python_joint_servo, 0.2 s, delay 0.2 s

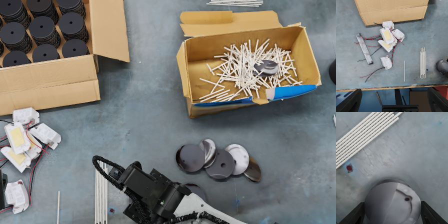R joints 55 118 82 -33 1 1, 267 66 34, 21 27 -94, 80 -59 1, 76. L joints 13 77 97 -85 6 12, 268 355 311, 44 -1 -90, 1 -100 2, 94. Camera 119 14 1071, 33 -1 -94, -4 -100 0
right.servo_j([0.953, 2.068, 1.427, -0.582, 0.013, 0.018])
right.gripper.move(0.076)
left.servo_j([0.233, 1.337, 1.697, -1.484, 0.113, 0.201])
left.gripper.move(0.094)

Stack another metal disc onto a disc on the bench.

right.servo_j([0.954, 2.086, 1.430, -0.580, 0.009, 0.019])
right.gripper.move(0.035)
